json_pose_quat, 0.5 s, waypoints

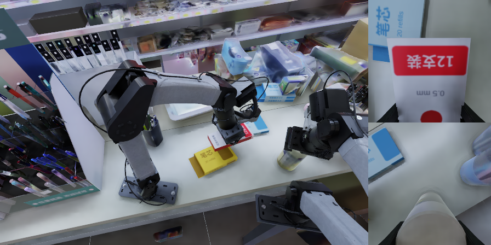R 169 -239 120, 42 -7 -91, -17 -98 0, 64. L 211 -31 82, 12 -21 -97, -87 -49 0, 65. Camera -180 19 630, 61 18 -77, 17 -98 -9
{"right": {"position": [0.169, -0.239, 0.120], "rotation": [0.019, 0.972, -0.086, 0.216], "gripper": 0.064}, "left": {"position": [0.211, -0.031, 0.082], "rotation": [0.064, 0.857, -0.500, 0.105], "gripper": 0.065}}

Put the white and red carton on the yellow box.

{"right": {"rotation": [0.019, 0.973, -0.085, 0.215], "gripper": 0.050}, "left": {"position": [0.163, 0.008, 0.073], "rotation": [0.059, 0.874, -0.472, 0.105], "gripper": 0.050}}
